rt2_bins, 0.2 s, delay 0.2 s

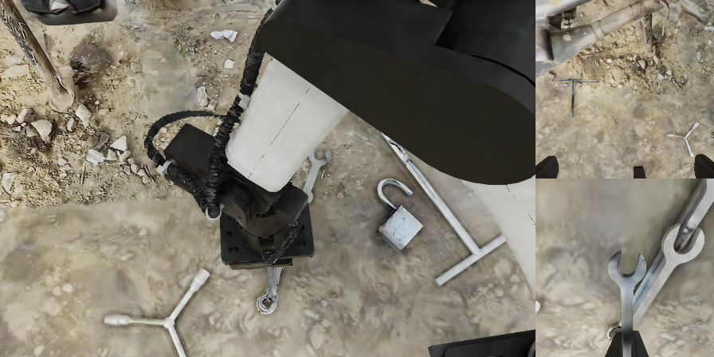R 188 -55 56, -5 -6 -100, -7 -100 7, 6. L 273 321 509, 47 -1 -88, -3 -100 0, 94. Camera 0 -5 698, 42 -9 -90, -15 -99 3

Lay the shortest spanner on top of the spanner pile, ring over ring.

0 126 124 119 125 129 114 255 128 128 128 128 128 128 0
